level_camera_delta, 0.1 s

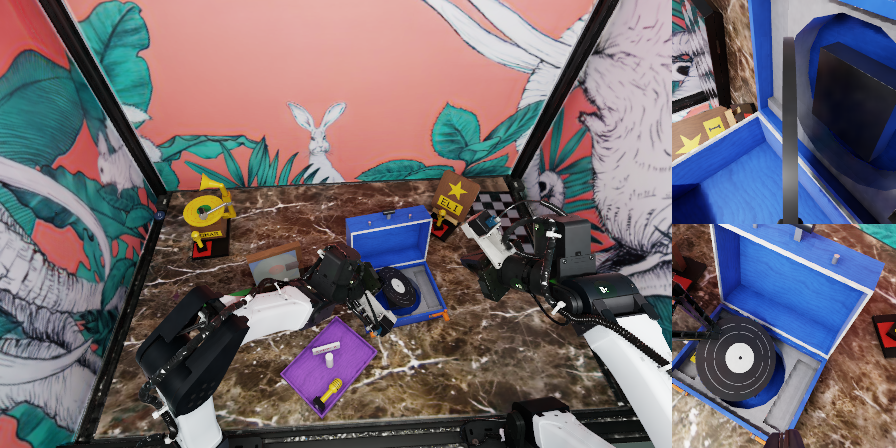R 245 573 370, -46 63 62, 75 -9 65, 0. L 98 724 413, 70 55 45, -55 82 -14, 4. Camera 827, -1 78 63, 100 1 0

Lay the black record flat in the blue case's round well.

L503503504504497499496
